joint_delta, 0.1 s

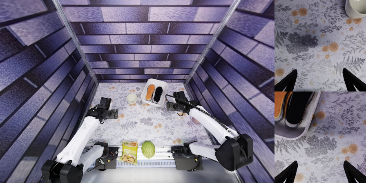R joints 15 76 57 -45 8 16, 310 -252 138, 47 -4 -88, -7 -100 1, 93. L joints -10 62 51 -55 -3 -9, 245 273 144, 42 0 -91, -1 -100 0, 94. Camera -56 59 798, 64 0 -77, -1 -100 0

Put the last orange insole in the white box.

R497489498483484495501 L500500500500500500501
